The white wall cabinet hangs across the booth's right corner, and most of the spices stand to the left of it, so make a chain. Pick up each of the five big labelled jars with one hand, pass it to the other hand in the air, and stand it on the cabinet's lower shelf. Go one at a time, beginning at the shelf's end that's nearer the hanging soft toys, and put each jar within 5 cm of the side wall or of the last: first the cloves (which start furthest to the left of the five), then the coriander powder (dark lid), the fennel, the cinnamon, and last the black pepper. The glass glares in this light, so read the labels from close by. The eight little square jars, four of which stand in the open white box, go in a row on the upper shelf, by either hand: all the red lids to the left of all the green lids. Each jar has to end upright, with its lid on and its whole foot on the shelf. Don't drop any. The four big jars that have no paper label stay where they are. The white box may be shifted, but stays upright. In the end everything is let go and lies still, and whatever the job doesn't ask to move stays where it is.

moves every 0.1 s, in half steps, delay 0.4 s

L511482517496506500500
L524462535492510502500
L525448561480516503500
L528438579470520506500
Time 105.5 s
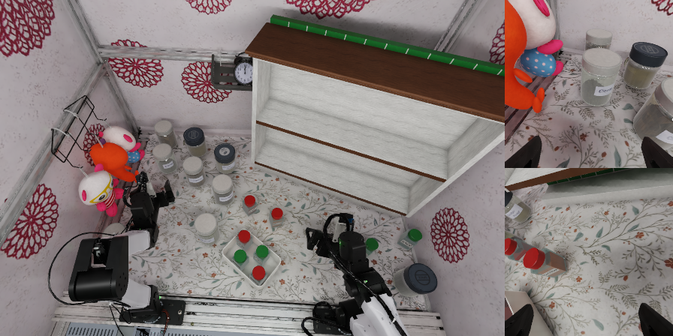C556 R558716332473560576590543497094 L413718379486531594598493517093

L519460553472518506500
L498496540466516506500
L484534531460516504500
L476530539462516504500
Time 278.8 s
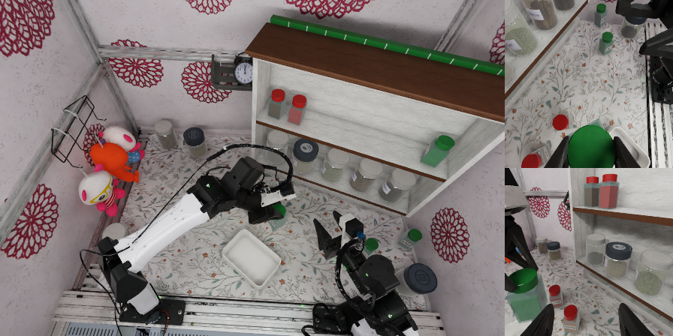C556 R549672323453505588588501547057 L523675334573568505506501400040

R495498488504500508500 L495480490500508496490
R498492498504502508500 L498478492500506494490
R496488504504502508500 L500480494502506494490
R490490507504500508500 L500486496
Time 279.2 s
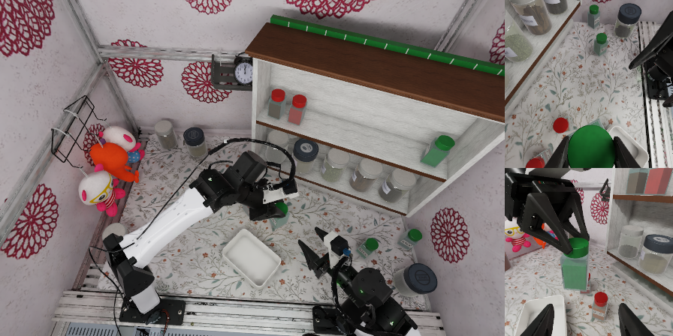C556 R539679315438507578578500562057 L524674333572569502502500400040

R486492507504498508500 L500490496
R484490505504498508500 L500492498
R484488503504498508500 L498496500
R484484503504496508500 L498496500
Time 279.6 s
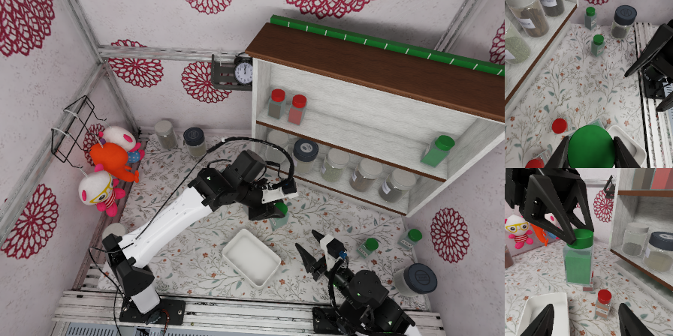C556 R538681315438508578578500562057 L523672332574568500500500400040

R492484504504500508500
R496482502504500508500
R498480498505500510500
R500480500505500510500
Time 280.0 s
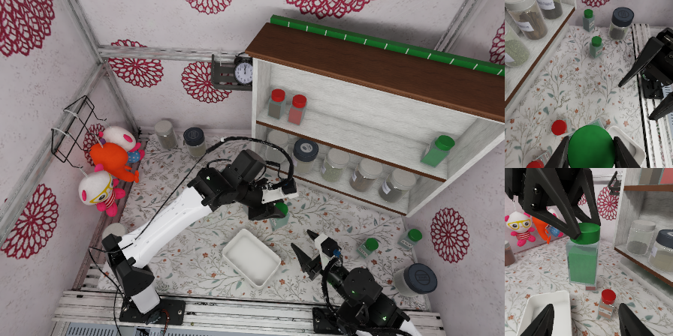C556 R535683316436509576577500564057 L523672332574567499499500400040

R500482500504500508500
R502484500504500508500
R500486498502500506500
R500490498
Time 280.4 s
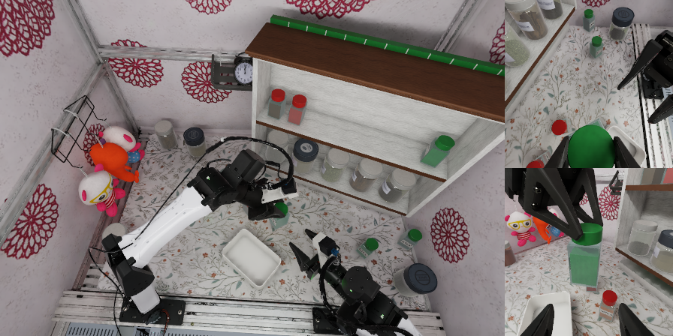C556 R534682316436508576577500564057 L523672332574567499499500400040

R500492498
R502494498
R502496500
R502496500
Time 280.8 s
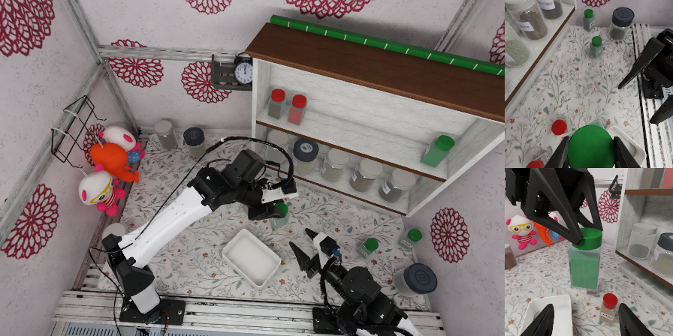C556 R534681316436506577577500564057 L523672332574567499499500400040

R502496500
R502496500
R502496500
R502496498
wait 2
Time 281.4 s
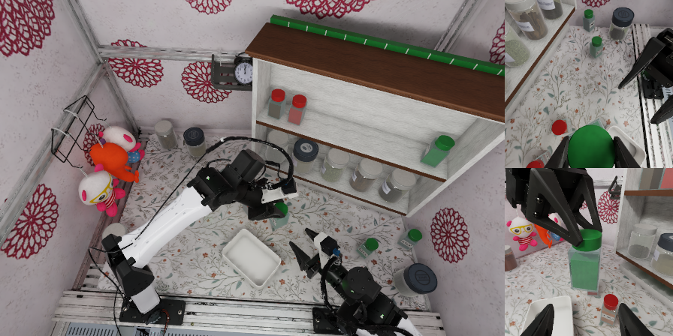C556 R534681316436506577577501564057 L523672332574567499499500400040

hold
hold
R495500512500502500517
R487502527500504500517
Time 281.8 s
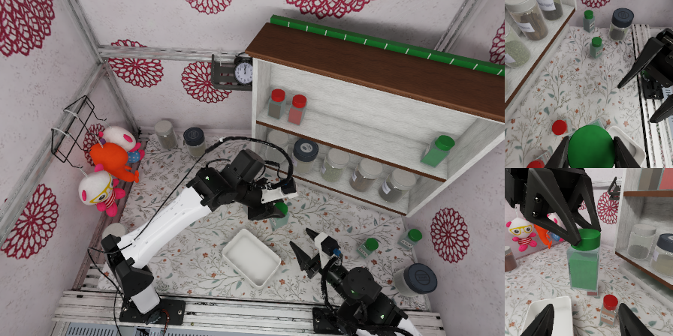C556 R535681316436505577577501564057 L523671332574567499499500400040

R469506550500504500510
R454508565
R461504552
R459472548511496509500
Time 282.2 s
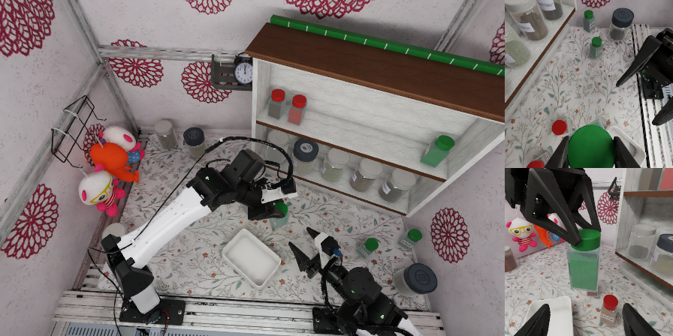C556 R534681317436506577577501564073 L523671332574567499499500400040

R457438549517496515500
R462450540515496513500
R471468526510494507500
R484484509508494506500
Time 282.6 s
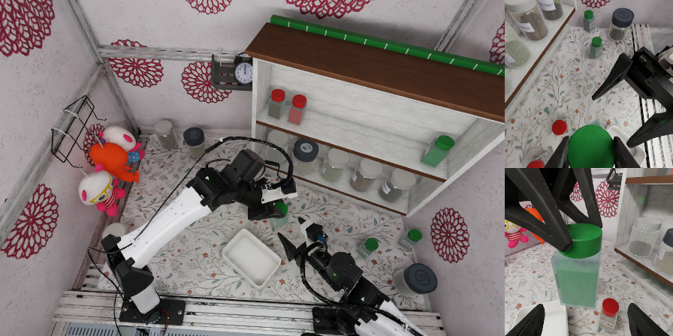C556 R527683327439509578579501561074 L523671332574567500499500400040

R490490505506496504500
R490502505
R490510505502496500500
R490518505
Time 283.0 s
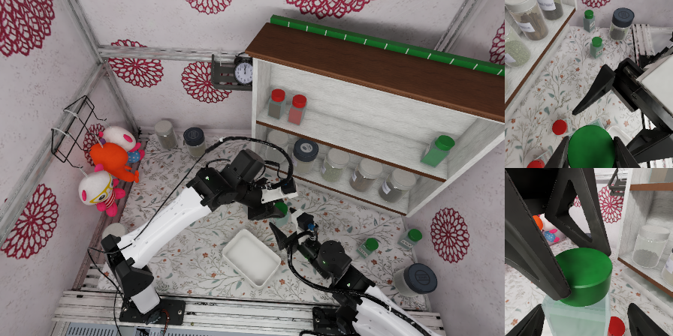C556 R523681331438507578578501562074 L523671332574567500499501400040

R492520504
R494520500
R496518500
R496518500
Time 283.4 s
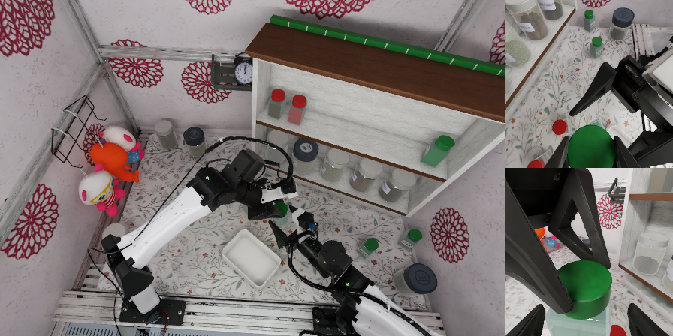C556 R522680332438504578578501562074 L523671332574567500499501400040

R496518500498496496500
R496520500498496496500
R498518498498496496500
R500512500
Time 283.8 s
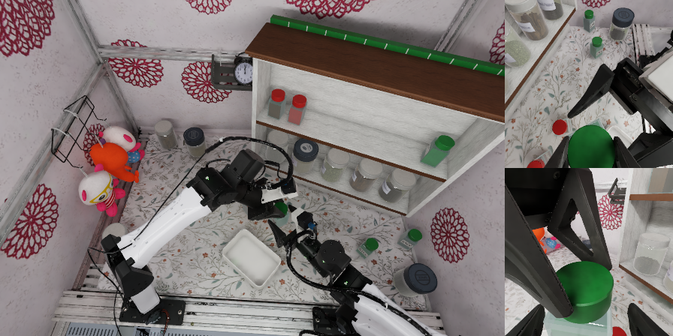C556 R522680332438503578578502562074 L523671332574567500499501400040

R500504500
hold
hold
R502500500500500498460
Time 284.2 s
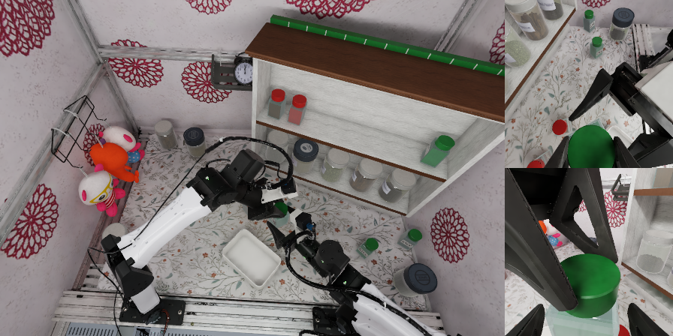C556 R521682332436505577577501564074 L523671332574567500499501400040

R502500502500500500460
R500500502500502500472
R500500502498502500483
R500500500500502500483
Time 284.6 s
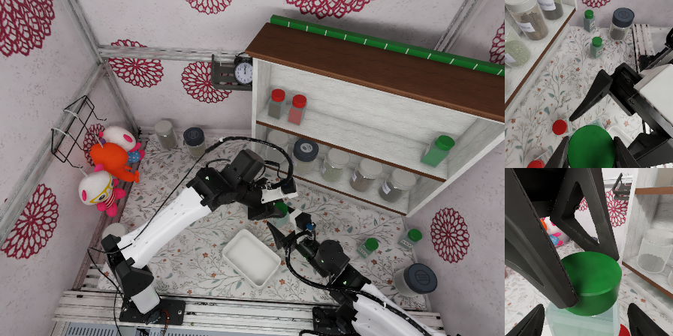C556 R521682332436505576577501564051 L523671332574567500499501400040

R500500500500500500483
hold
hold
hold
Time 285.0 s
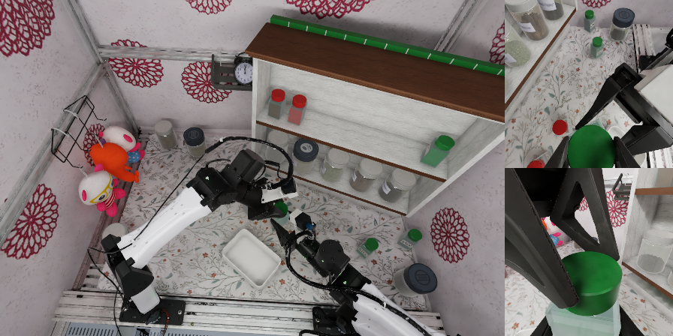C556 R521682332436505576577501564046 L523671332574567500499501400040

hold
L500502500498500500518
L500502500498500500518
L500502500500500500513
hold
R502492498
R502492498
R502492498 L486484497
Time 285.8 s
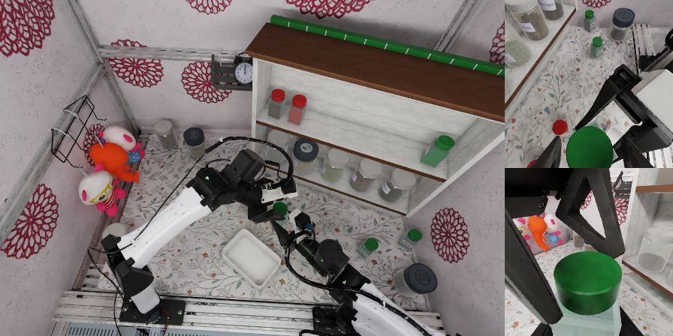C556 R521684333436507576577501564046 L523671332574567500499501400057

R500494498 L472468496502500498500
R500496500 L450450495
L432436494
L445452491
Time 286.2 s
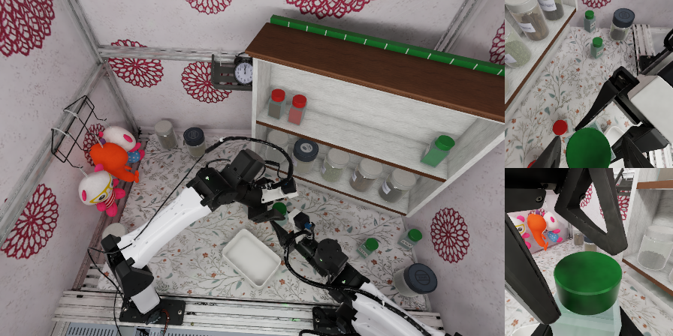C556 R521684332436507576577501564046 L523671332574567500499501400057

R520490503500510500490 L437482486492498506500
R540484504498518498490 L427514484487494513500
R538486506498518498490 L437524490485494513500
R553478509498524498490 L430520496490486509500
